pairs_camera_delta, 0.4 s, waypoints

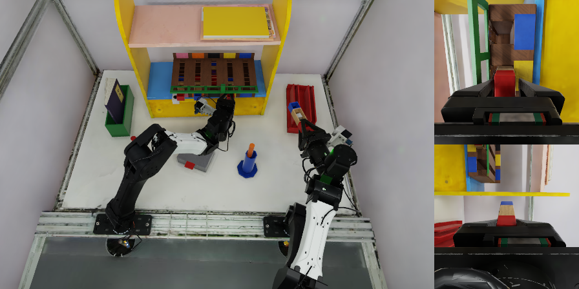R 273 -62 813, -25 -82 52, 0 -53 -85, 24. L 45 -188 999, 21 -85 48, -2 49 87, 35. Camera 969, 1 -49 -87

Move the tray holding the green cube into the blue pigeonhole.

R: position x=+0 y=+0 z=+0 grip=-5 | L: position x=+0 y=-1 z=-2 grip=-18
